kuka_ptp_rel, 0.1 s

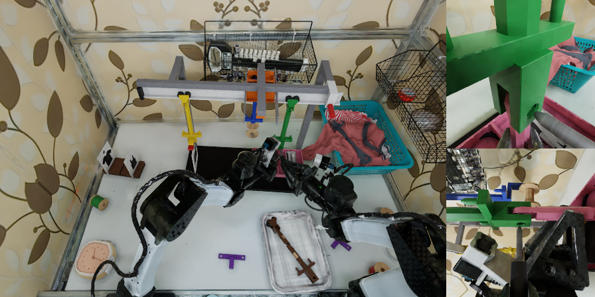R joints 17 84 23 62 -22 88, 360 -131 203, 78 63 1, 1 0 -100, 13. L joints -43 125 72 43 6 1, 434 -125 153, 65 -75 -16, -75 -66 0, 14. Camera -115 49 881, 62 2 -78, 0 -100 -2

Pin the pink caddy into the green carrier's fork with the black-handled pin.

R: PTP_REL {A1 -0.06, A2 0.01, A3 0.09, A4 -0.26, A5 -0.04, A6 0.30}
R: GRIP(0.0)
L: PTP_REL {A1 0.02, A2 -0.02, A3 -0.10, A4 0.01, A5 0.02, A6 0.00}
L: GRIP(0.0)
